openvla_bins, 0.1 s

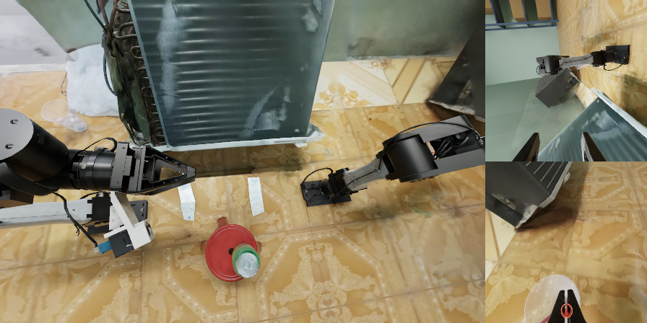R 756 -51 611, 75 -17 63, 33 94 -13, 5. L -90 22 295, 96 7 26, -27 22 94, 42. Camera 696, 7 -33 -94

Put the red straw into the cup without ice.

128 128 128 128 128 128 114 128 128 128 128 128 128 113
